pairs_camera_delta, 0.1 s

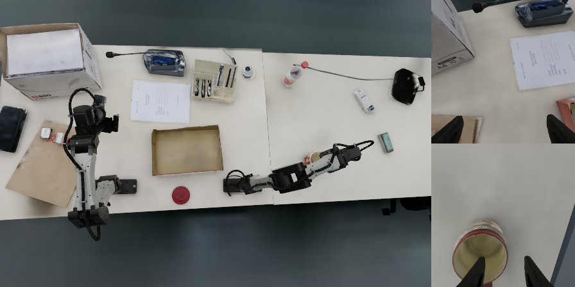R 551 93 1282, 28 17 95, 34 90 -27, 44. L -454 -119 1084, -1 -50 86, 98 18 11, 94. Camera 1331, 14 -15 -98

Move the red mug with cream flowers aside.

R: position x=-6 y=+10 z=+11 rotation rx=-2.6 ry=-2.1 rz=+0.0 grip=-1 | L: position x=+0 y=+0 z=+0 rotation rx=+0.0 ry=+0.0 rz=+0.0 grip=+1
